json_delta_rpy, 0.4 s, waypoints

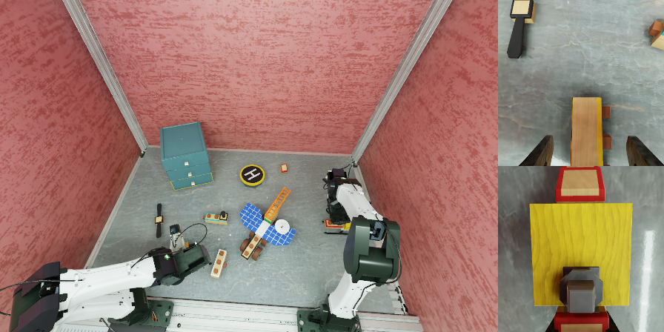R 339 -385 83, 2 -33 -94, -100 -3 -1, 31. L 187 201 71, 61 20 -77, 31 -95 0, 61. Camera -78 -48 896, 63 3 -77, 6 -100 1

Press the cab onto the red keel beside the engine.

{"right": {"position": {"x": 0.5, "y": -1.3, "z": -2.3}, "rotation": {"roll": 0.0, "pitch": 0.2, "yaw": 0.0}, "grip": 0.00}, "left": {"position": {"x": 0.1, "y": 0.0, "z": 0.1}, "rotation": {"roll": 0.0, "pitch": -0.1, "yaw": 0.0}, "grip": 0.66}}
